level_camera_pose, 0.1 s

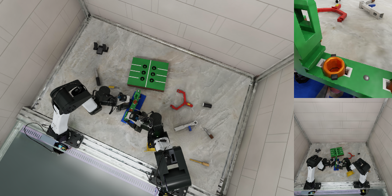R -99 923 145, -88 28 39, -41 1 -91, 46. L -79 992 229, 96 29 -6, -6 -1 -100, 29. Camera 1012, 0 97 26, 100 0 0
R475731286412528539459501409046 L480748307596529494494499400029

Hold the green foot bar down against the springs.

R475731286412528539459501409001 L482748309596528496496501400029
